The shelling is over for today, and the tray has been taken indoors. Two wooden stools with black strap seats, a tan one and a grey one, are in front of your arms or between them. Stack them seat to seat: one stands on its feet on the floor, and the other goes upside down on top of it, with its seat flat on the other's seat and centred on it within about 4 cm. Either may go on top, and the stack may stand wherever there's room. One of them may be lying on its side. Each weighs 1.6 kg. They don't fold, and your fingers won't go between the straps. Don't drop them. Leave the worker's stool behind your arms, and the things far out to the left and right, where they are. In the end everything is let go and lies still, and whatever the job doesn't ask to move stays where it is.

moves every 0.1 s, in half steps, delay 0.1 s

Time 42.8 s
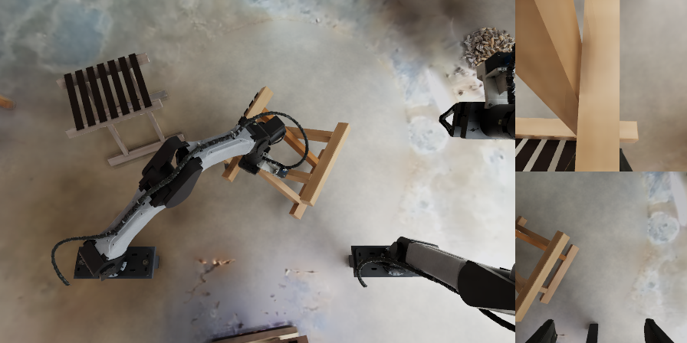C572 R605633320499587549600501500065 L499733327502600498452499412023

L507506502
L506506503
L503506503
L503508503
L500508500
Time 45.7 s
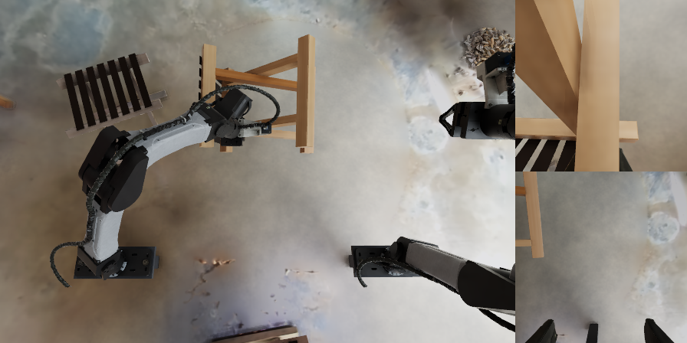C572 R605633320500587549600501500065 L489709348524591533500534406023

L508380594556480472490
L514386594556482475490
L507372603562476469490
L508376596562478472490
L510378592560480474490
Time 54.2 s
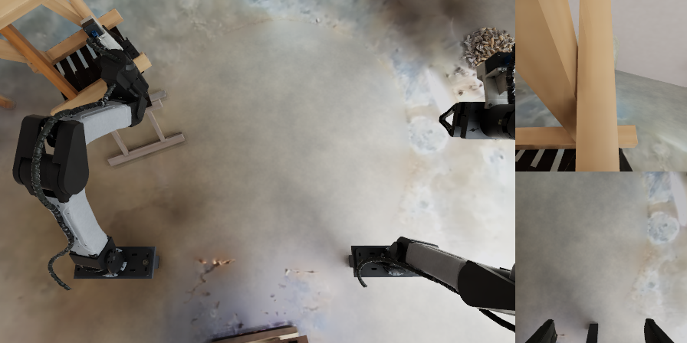C572 R605633320500587549600501500065 L398651394444491582583488555023

L505574537481506521490
L509574536480506522490
L512576539480508522490
L512578539478510523490
L509582538475510523490
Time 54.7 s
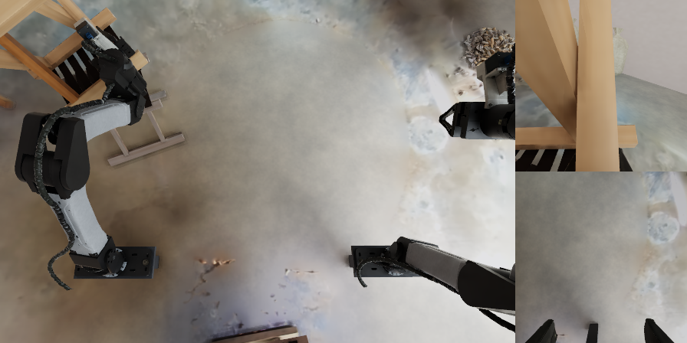C572 R605633320500587549600501500065 L394652394439490579579482559023

L509582538475510523490
L513580537474510525490
L517578539474512527490
L523576539474514527490
L526574539472514529490
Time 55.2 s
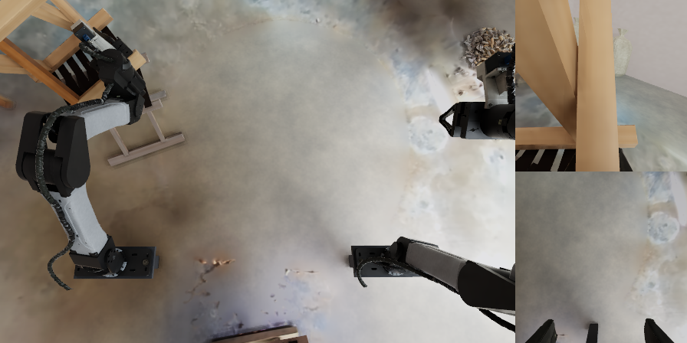C572 R605633320500587549600501500065 L392653394437490577577480560023

L526574539471514527490
L526574539471514527490
L524574535469514529490
L525568529471514527490
L522550523475514526490
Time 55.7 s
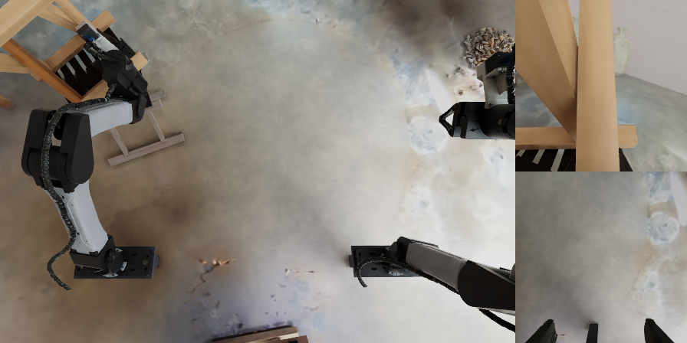C572 R605633320500587549600501500065 L393657397438491578578483560023

L518526516481510521490
L510502507490506515490
L501486499497500511490
L493480493503494506490
L489478488507492502490
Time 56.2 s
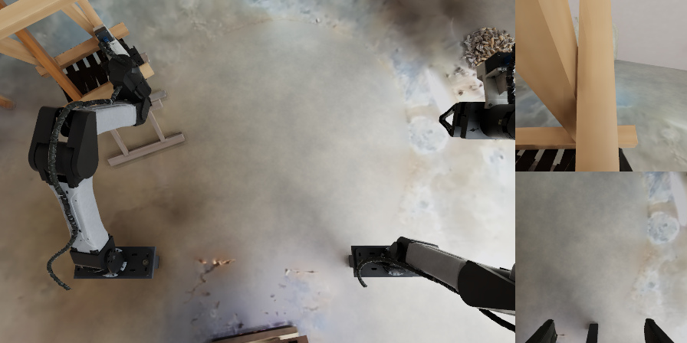C572 R605633320500587549600501500065 L396665400447496584584498553023

L489478488509492497490
L489478488510492496490
L492478491510494496490
L493478493510496496490
L499478496510500496490
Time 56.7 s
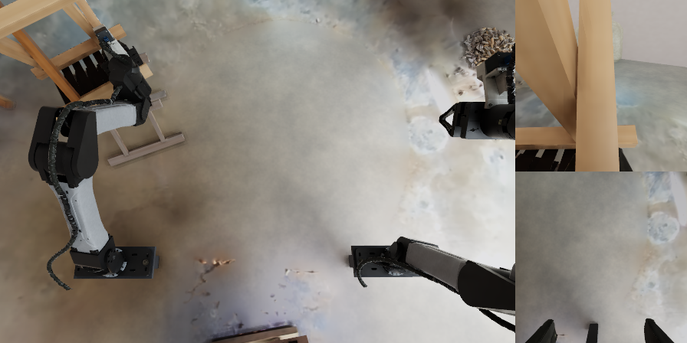C572 R605633320500587549600501500065 L395665399444496582583500556023

L500478497510502496490
L501478499511502498490
L501478499511502498490
L503484497510502499490
L502492496510502499490
L502496496511502500490
L502502496510504502490
L503508494510504502490
L502516493508504503490
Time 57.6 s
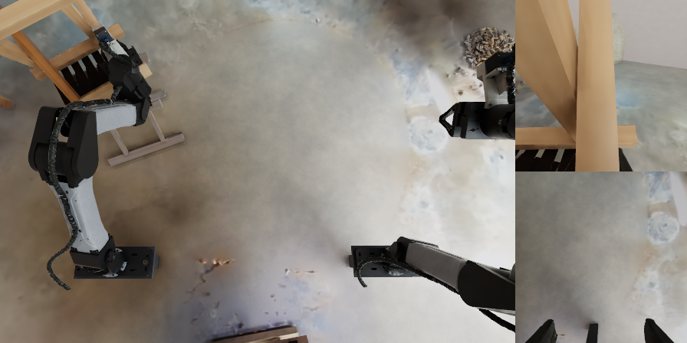C572 R605633320500587549600501500066 L395664399443495582582499557023

L502526493507504504490
L503536494503504506490
L503544494501504507490
L504552496500504508490
L504562496495504510490
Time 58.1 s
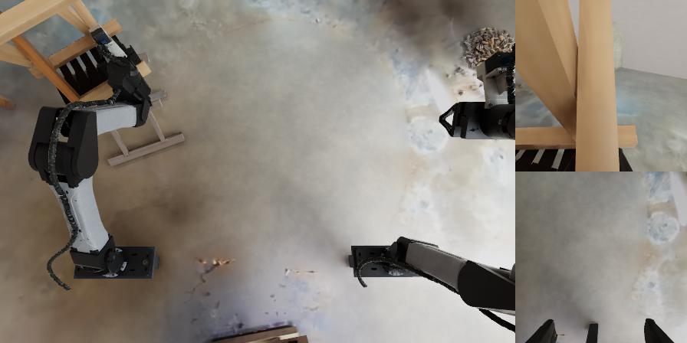C572 R605633320500587549600501500066 L395662398443490581582495557023

L504568496493504510490
L504570496491506511490
L506570497493506510490
L506568497493506510490
L506566497493506510490
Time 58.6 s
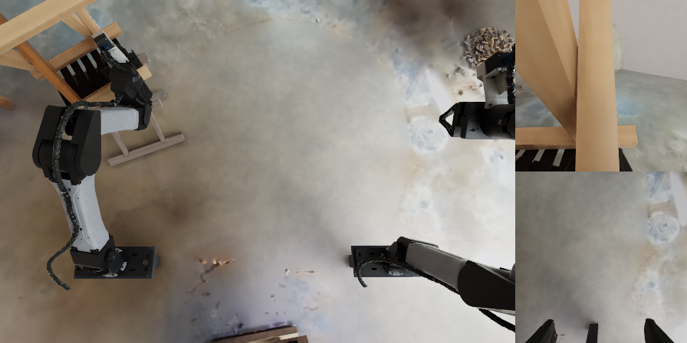C572 R605633320500587549600501500066 L394666397443489581582496557023

L507564496493506510490
L507566496493506510490
L507566496494506511490
L507568496493508510490
L507568496493508510490
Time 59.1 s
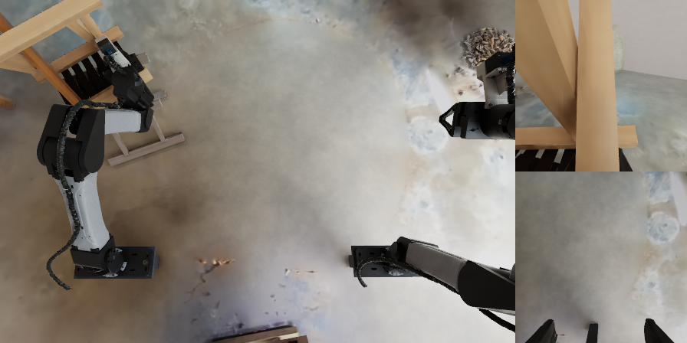C572 R605633320500587549600501500066 L394669397443488581582497558023

L509568497493508510490
L509568497494508508490
L510566499494508508490
L510566499493508507490
L510564499493508507490
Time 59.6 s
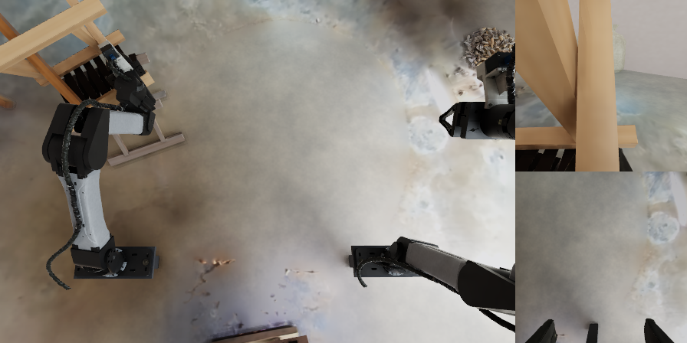C572 R605633320500587549600501500066 L394673397442487581582498558023

L510562499494508508490
L510560499496508507490
L511558498496508507490
L511554498498508507490
L510550496500508506490
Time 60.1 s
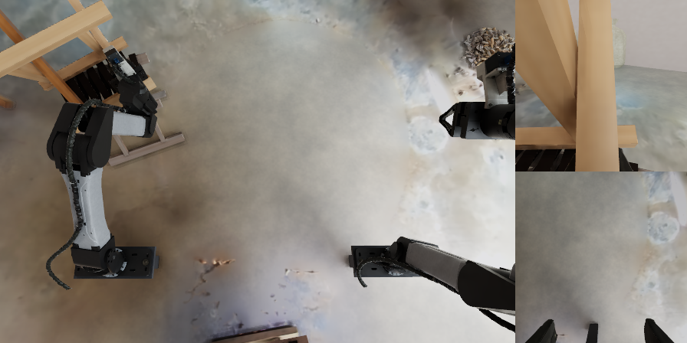C572 R605633320500587549600501500066 L394679397442490581582501558023

L510546496501508504490
L510544496503508506490
L510540496504508504490
L510540496504508504490
L510540496504508502490
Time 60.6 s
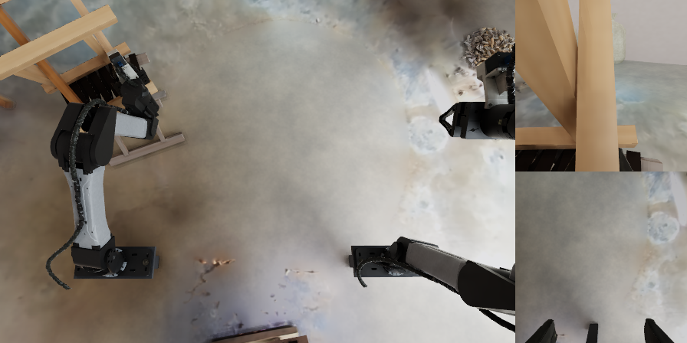C572 R605633320500587549600501500066 L394683397443492582582504557023

L509544495504508502490
L509550495503508500490
L509556495503508500490
L509560495500508500490
L509564495499508499490
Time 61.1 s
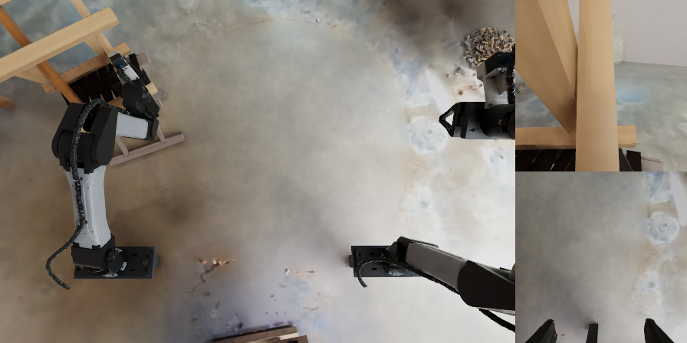C572 R605633320500587549600501500066 L394683396443491582582504557023

L507570496496508498490
L507574496494508497490
L507580496493508498490
L507586496492508497490
L507590496489508497490
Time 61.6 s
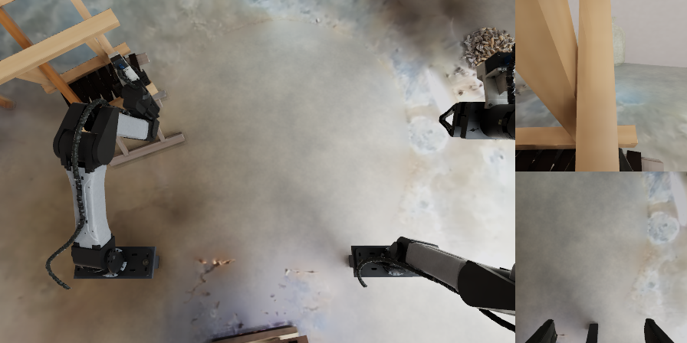C572 R605633320500587549600501500066 L394684396443490582582504557023

L506596495487508495490
L506600495485508495490
L507606493483508494490
L507612493480508494490
L506618492478508494490
L506624492478508494490
L506630492475508494490
L506634489473506492490
L500500500500500500490
hold
L500504500
L500506500
L500526497493500498490
L499546496489500497490
L499566493482498495490
L499584490476498495490
L498604489472498493490
L498622486465498492490
L498622486466498493540
L498622486466498493540
L498626486466498490536
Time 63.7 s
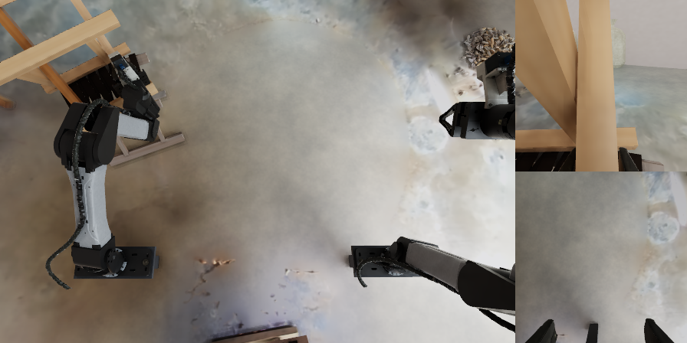C572 R605633320500587549600501500066 L394680397443486581582503558045

L496676484451498489505
L496700484445500488500
L493700484447500487500
L493700484447500487500
L496692487448500488500
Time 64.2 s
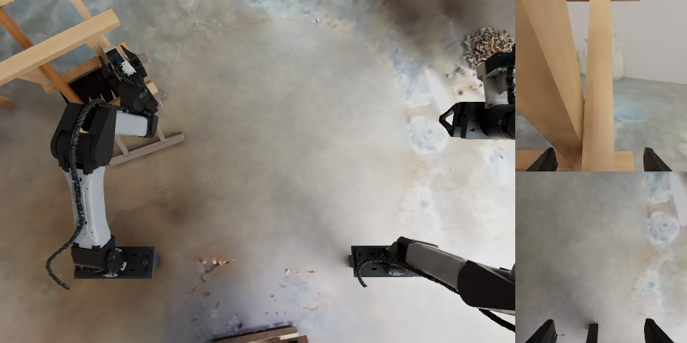C572 R605633320500587549600501500066 L394675396443482580581500558065

L496678493451500489500
L499656496454500491500
L500602500468500495500
L501544504482502498500
L503506509491502503500
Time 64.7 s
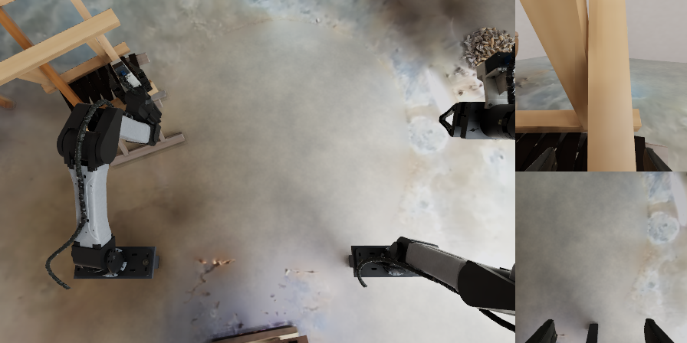C572 R605633320500587549600501500066 L394690394442493581581503558065

L505488511496502504500
L513470502500502506500
L521454494503504506500
L532464476499502501500
L541472462493502498500
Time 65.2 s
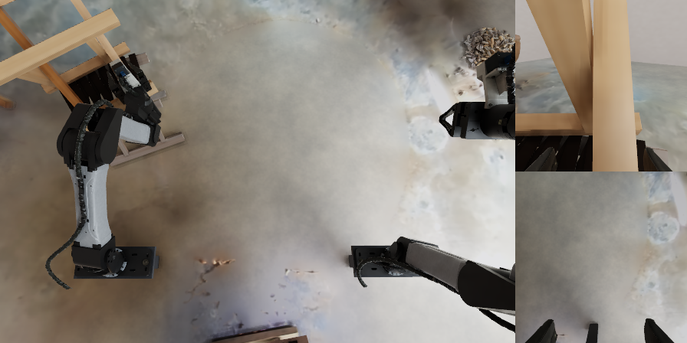C572 R605633320500587549600501500066 L394688393442491581581502558065

L554478449490502495500
L558486442489502494500
L551492444489500494500
L543496452492498494500
L534496460493498496500
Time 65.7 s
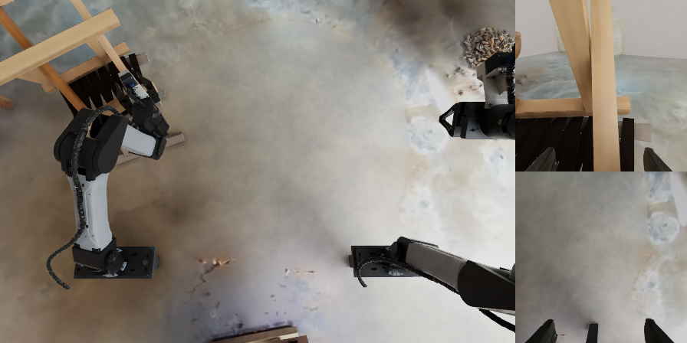C572 R605633320500587549600501500066 L403687382444496582582504557065

L521494475494498497500
L519492479
L519488482
L520490481
L523488484
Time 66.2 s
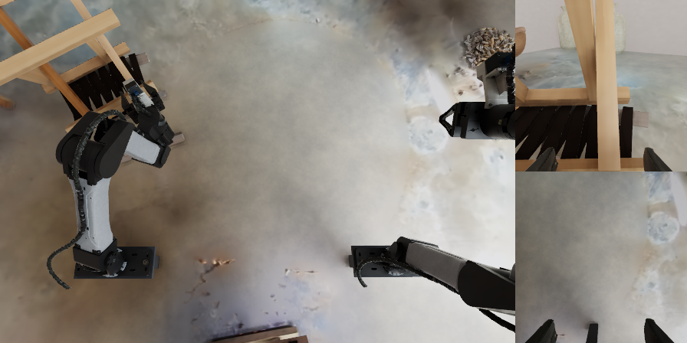C572 R605633320500587549600501500066 L407688376442498582582503558065

L520488486
L519488488
L517490486
L517490489
L516490493
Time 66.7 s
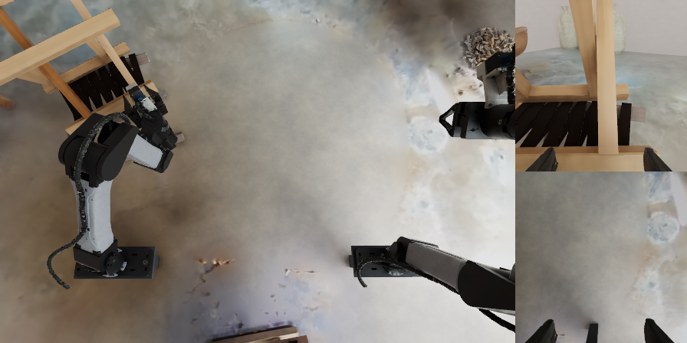C572 R605633320500587549600501500066 L409688372442497582582503558065

L513488499
L510488502
L510490502
L510490502
L510490502
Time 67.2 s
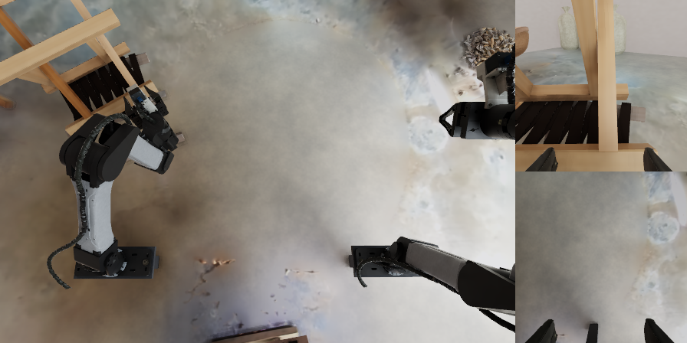C572 R605633320500587549600501500066 L409688372442497581581502558065

L508494503494502503500
L507504502493502501500
L504512502491500503500
L501512501494500503500
L500506500
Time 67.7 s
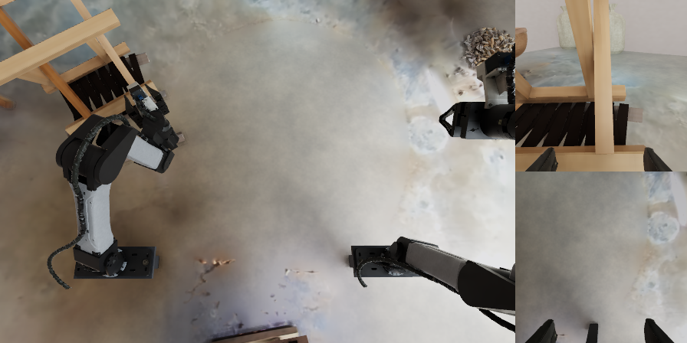C572 R605633320500587549600501500066 L411687372443498582582503557065

hold
hold
hold
hold
hold
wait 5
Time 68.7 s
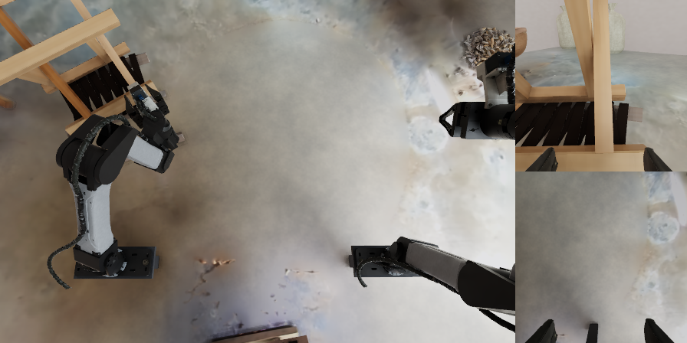C572 R605633320500587549600501500066 L411686372443498582582503557065

hold
L500504500
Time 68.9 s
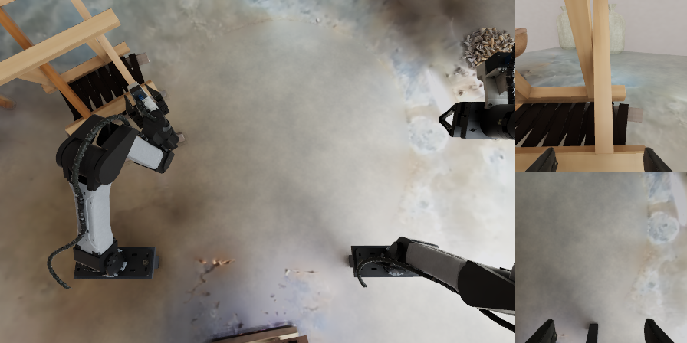C572 R605633320500587549600501500066 L411686372443498582582503557065

done
